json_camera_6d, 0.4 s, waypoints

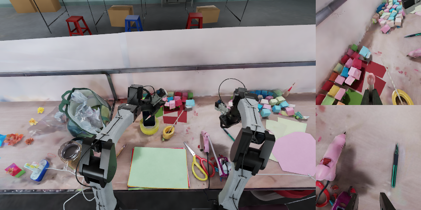R 366 112 849, -5 56 83, 90 -33 27, 30. L 28 -11 824, 78 -10 61, 42 82 -40, 6. Camera 860, -2 -67 -74
{"right": {"position": [0.366, 0.112, 0.849], "rotation": [-0.426, -0.761, 0.489, 0.903, -0.329, 0.275], "gripper": 0.030}, "left": {"position": [0.028, -0.011, 0.824], "rotation": [0.463, -0.568, -0.681, 0.416, 0.817, -0.399], "gripper": 0.006}}

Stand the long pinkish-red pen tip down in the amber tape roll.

{"right": {"position": [0.367, 0.112, 0.849], "rotation": [-0.426, -0.761, 0.489, 0.903, -0.329, 0.274], "gripper": 0.030}, "left": {"position": [0.125, 0.003, 0.852], "rotation": [0.235, -0.789, -0.567, 0.678, 0.551, -0.486], "gripper": 0.000}}
